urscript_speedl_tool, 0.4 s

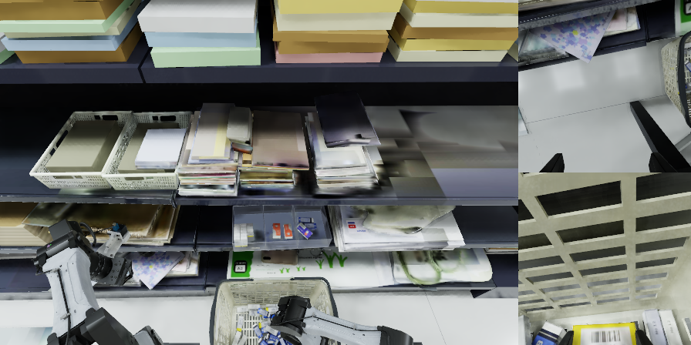R 162 1260 301, -2 59 81, 99 14 -7, 42. L -395 757 275, 5 98 21, 98 -1 -18, 62. Camera 882, 0 76 65, 100 0 0

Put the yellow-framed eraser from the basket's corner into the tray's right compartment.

speedl(in_tool([0.044, -0.025, -0.102, -0.01, -0.02, -0.05]), a=5) # right
rq_move(170) # right
speedl(in_tool([0.000, 0.000, 0.000, 0.00, 0.00, 0.00]), a=5) # left
rq_move(89) # left
